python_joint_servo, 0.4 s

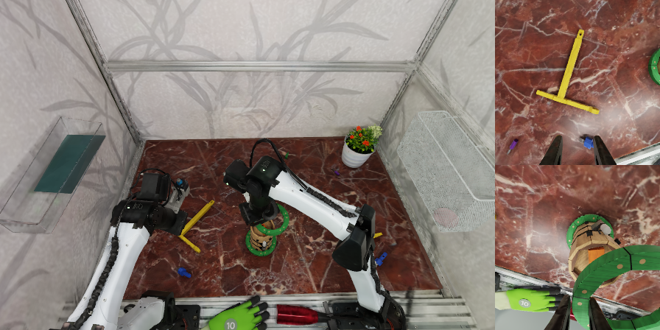R joints 55 121 126 -94 -1 33, 225 26 179, 0 2 -100, 39 -92 -2, 17. L joints -5 61 59 -65 6 14, 233 264 182, 39 -15 -91, -35 -94 0, 29. Camera -124 66 885, 63 -1 -78, -1 -100 1
right.servo_j([0.955, 2.116, 2.197, -1.639, -0.015, 0.579])
right.gripper.move(0.017)
left.servo_j([-0.092, 1.062, 1.036, -1.129, 0.101, 0.244])
left.gripper.move(0.029)

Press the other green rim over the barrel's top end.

right.servo_j([0.983, 2.182, 2.254, -1.632, -0.003, 0.654])
right.gripper.move(0.011)
